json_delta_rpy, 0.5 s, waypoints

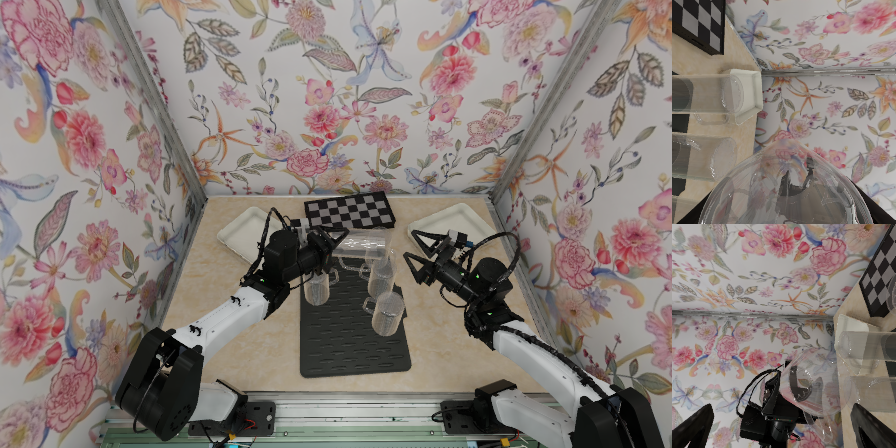R 317 -127 287, 71 70 4, 4 1 -100, 92. L 350 41 261, 60 -78 -17, 7 -16 98, 72. Camera -121 59 901, 64 -1 -77, -1 -100 0

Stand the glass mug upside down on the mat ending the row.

{"right": {"position": {"x": 1.3, "y": -0.3, "z": -23.3}, "rotation": {"roll": -0.9, "pitch": 3.9, "yaw": 0.2}}, "left": {"position": {"x": -79.3, "y": 40.7, "z": -21.2}, "rotation": {"roll": 30.7, "pitch": -2.4, "yaw": -2.0}, "grip": 0.35}}
